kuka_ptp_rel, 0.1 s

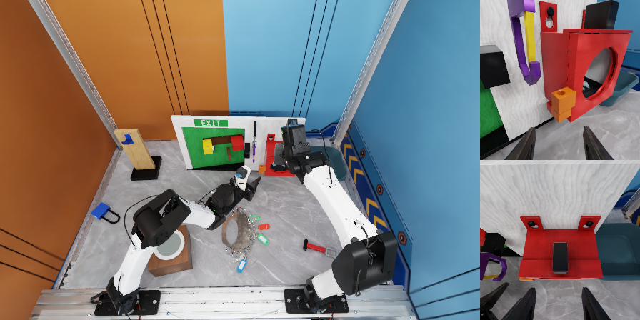R joints 15 85 83 -38 14 13, 422 -230 278, 77 -4 -64, -5 -100 -1, 46. L joints -48 130 67 63 -8 -1, 420 -119 130, 77 -64 -2, -64 -77 1, 48. Camera -123 -69 888, 64 0 -77, -1 -100 -1

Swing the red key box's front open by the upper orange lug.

R: GRIP(45.5)
L: PTP_REL {A1 0.01, A2 0.33, A3 0.64, A4 -0.31, A5 0.05, A6 0.00}
L: GRIP(47.7)
